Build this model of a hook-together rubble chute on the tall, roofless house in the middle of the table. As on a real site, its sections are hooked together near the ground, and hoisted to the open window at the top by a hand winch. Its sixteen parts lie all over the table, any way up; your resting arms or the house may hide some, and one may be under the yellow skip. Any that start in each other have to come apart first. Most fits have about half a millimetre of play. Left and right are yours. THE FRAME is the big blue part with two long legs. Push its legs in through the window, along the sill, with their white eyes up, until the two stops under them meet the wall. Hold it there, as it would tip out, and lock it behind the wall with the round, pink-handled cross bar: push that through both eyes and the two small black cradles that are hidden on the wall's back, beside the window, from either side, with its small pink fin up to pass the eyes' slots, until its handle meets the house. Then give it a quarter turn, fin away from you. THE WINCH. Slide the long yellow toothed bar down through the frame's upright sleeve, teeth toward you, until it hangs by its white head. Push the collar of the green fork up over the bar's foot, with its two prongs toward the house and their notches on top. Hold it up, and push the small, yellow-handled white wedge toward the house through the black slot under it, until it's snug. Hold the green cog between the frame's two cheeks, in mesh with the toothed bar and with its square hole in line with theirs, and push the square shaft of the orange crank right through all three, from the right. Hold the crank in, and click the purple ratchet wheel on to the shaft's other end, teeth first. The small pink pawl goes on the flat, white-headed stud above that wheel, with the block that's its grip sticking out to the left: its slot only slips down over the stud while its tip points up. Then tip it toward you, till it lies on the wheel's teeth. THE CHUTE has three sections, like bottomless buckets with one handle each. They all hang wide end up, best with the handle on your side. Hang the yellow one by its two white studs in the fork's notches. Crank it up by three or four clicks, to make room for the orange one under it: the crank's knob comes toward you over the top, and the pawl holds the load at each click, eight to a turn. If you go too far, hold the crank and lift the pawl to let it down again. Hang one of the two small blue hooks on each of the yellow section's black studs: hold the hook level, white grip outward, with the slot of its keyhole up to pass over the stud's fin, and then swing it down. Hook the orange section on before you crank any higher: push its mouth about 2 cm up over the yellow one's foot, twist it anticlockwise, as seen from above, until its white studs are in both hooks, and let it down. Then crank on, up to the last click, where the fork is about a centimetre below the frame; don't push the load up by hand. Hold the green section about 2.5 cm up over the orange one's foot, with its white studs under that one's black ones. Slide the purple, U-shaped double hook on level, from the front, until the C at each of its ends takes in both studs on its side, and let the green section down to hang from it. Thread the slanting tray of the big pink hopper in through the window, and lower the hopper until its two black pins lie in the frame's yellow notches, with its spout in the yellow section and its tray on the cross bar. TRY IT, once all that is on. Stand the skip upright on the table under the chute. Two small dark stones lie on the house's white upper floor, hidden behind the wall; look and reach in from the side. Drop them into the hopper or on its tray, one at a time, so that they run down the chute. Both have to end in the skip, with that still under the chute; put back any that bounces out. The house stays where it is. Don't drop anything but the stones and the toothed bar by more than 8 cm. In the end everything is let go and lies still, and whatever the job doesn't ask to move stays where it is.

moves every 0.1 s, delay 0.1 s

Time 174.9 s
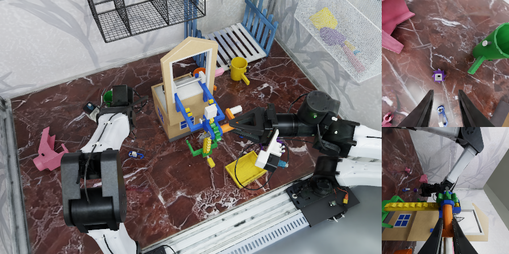C559 R519646334400499498501400499017 L432701360460586531552494585045

L490509487494497503500
L492508488494497502500
L495508491495498502500
L498507493496499501500
L500504497
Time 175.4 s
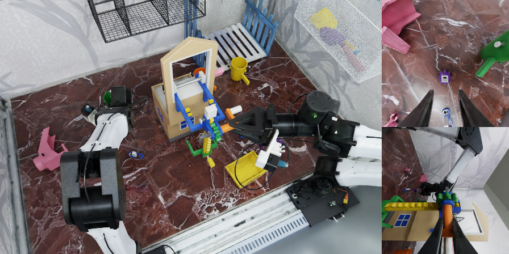C559 R519646334400499498501400499017 L430702358457587526550499587045

L500502498
hold
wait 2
L500503503502501498500
L499505507503502498500
L496509509503502498500
